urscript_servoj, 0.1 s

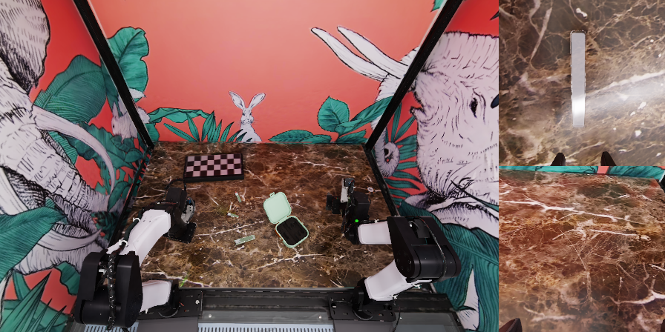R joints 2 91 22 42 7 -4, 385 -318 77, 88 -12 -46, -7 -99 12, 91. L joints -7 72 39 -49 1 9, 211 287 56, 12 -3 -99, -21 -98 0, 24. Camera -121 55 880, 63 0 -78, 1 -100 1
servoj([0.0335, 1.5885, 0.3885, 0.7301, 0.1224, -0.0650]) # right
rq_move(0) # right
servoj([-0.1212, 1.2640, 0.6880, -0.8529, 0.0132, 0.1503]) # left
rq_move(189) # left

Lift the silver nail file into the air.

servoj([-0.1144, 1.2951, 0.6477, -0.7794, 0.0141, 0.1599]) # left
rq_move(190) # left
